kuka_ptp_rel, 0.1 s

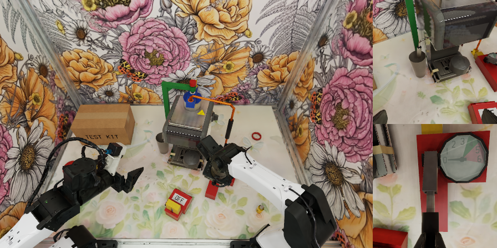R joints 37 83 61 -59 8 60, 236 -161 123, 22 -2 -97, -41 -91 -7, 11. L joints -37 38 40 -28 -2 -1, 218 146 259, 74 -52 -42, -57 -82 0, 95. Camera -124 -52 883, 64 1 -77, 1 -100 -1

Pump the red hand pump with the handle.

R: PTP_REL {A1 0.44, A2 1.53, A3 -0.36, A4 0.08, A5 0.01, A6 0.10}
R: GRIP(10.7)
L: GRIP(96.2)
